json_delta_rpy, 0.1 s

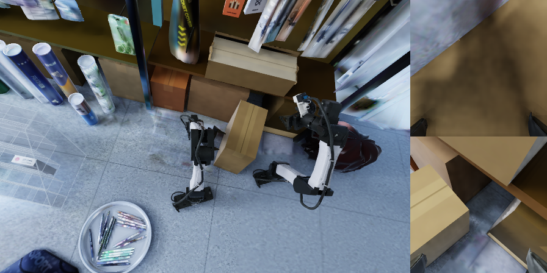R 200 -237 397, 74 10 -66, 21 -97 8, 91. L 253 8 78, -28 -87 -40, 62 -48 62, 92. Camera -118 380 1186, 34 -24 -91, -29 -95 15

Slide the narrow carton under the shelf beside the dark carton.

{"right": {"grip": 1.00}, "left": {"position": {"x": -2.4, "y": -4.0, "z": 0.0}, "rotation": {"roll": 0.0, "pitch": 0.4, "yaw": -0.5}}}
